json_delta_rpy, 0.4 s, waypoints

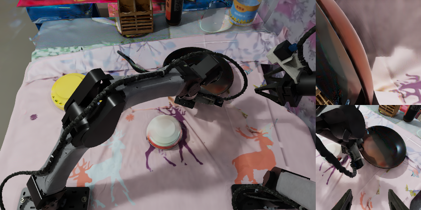R 255 -279 232, 46 60 -65, 79 -61 -1, 55. L 340 -104 50, 43 -13 -89, -83 35 -45, 4. Camera -78 9 722, 49 -1 -87, -2 -100 0

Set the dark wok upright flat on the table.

{"right": {"rotation": {"roll": 0.3, "pitch": -0.2, "yaw": 0.4}}, "left": {"position": {"x": 10.9, "y": -17.7, "z": 2.8}, "rotation": {"roll": -4.0, "pitch": -4.1, "yaw": -1.4}, "grip": 0.00}}
